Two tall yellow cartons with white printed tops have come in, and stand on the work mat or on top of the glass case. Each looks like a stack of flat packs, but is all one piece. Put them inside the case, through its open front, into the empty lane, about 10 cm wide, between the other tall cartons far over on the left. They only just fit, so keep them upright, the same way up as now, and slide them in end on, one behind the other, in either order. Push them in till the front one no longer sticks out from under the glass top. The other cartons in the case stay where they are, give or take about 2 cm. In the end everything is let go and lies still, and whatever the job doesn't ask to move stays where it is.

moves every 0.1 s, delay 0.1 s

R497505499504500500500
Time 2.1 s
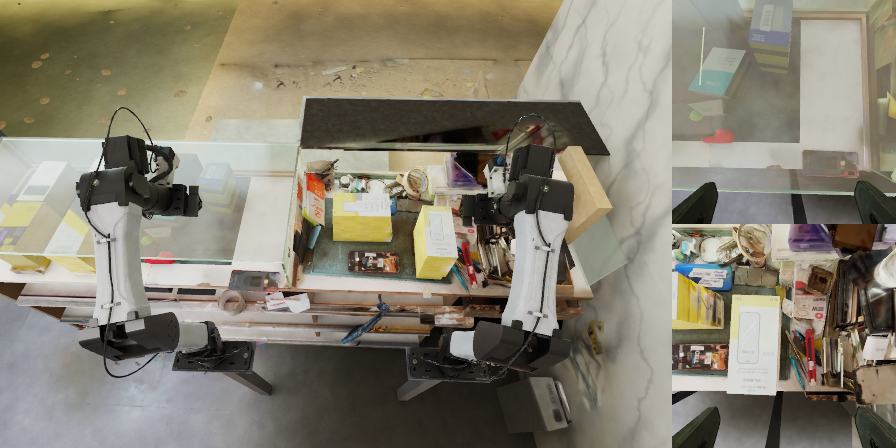C556 R588662363502589546600499498092 L411659368500587550600501500092

R494510499508500500500
R490514495515501499500
R485513492521501499500
R482517489523501500500
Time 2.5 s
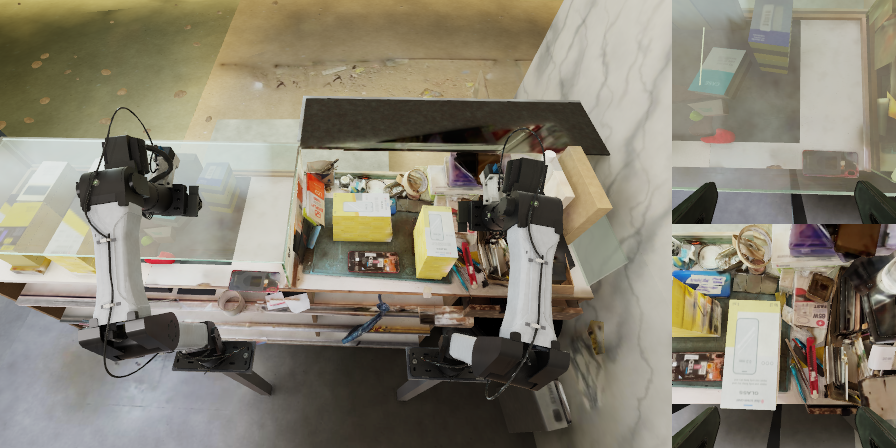C556 R586668364503582557600498498092 L411659368500587550600501500092

R482520490523502500500
R483524490523503501500
R484525491523503501500
R487525491523504500500
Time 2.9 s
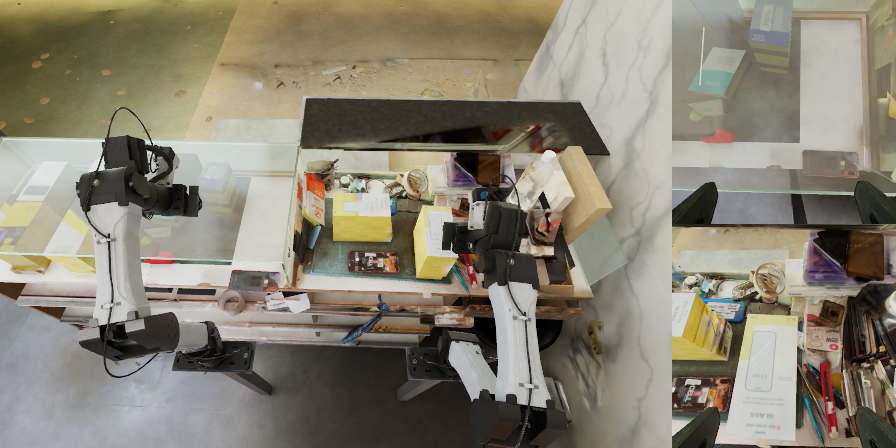C556 R580676362502564577600499499092 L411659368500587550600501500092

R488525491523505500500
R491523492520506500500
R495521493518507501500
R500514495515507501500
